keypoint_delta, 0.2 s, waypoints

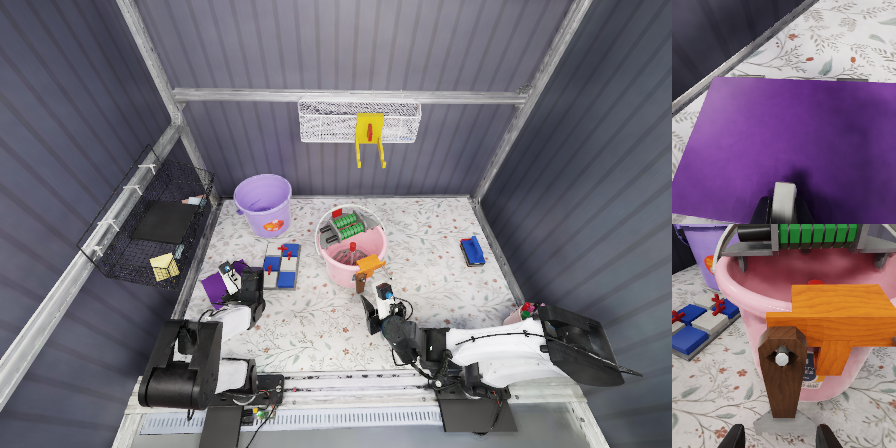R 100 722 342, -41 28 87, 90 0 43, 39. L -327 816 410, -62 57 55, 71 10 70, 13. Camera 878, 1 76 64, 100 -1 0

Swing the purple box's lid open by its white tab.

R500500500504500502496500498 L499498500497499496504500503
